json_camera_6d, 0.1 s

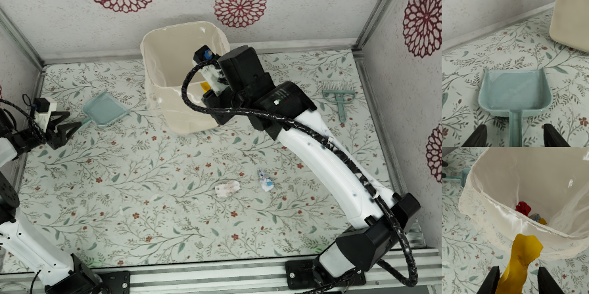R -19 -115 710, -48 -20 86, 73 -64 26, 32. L -451 -80 942, 61 -46 65, 76 59 -29, 52. Camera 888, -1 -43 -90
{"right": {"position": [-0.019, -0.115, 0.710], "rotation": [-0.493, -0.746, -0.448, 0.727, -0.636, 0.259], "gripper": 0.032}, "left": {"position": [-0.451, -0.080, 0.942], "rotation": [0.246, -0.663, -0.707, 0.756, 0.588, -0.288], "gripper": 0.052}}

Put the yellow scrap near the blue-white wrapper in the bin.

{"right": {"position": [-0.036, -0.188, 0.682], "rotation": [-0.377, -0.756, -0.534, 0.781, -0.570, 0.255], "gripper": 0.000}, "left": {"position": [-0.451, -0.081, 0.942], "rotation": [0.246, -0.663, -0.707, 0.756, 0.588, -0.288], "gripper": 0.052}}
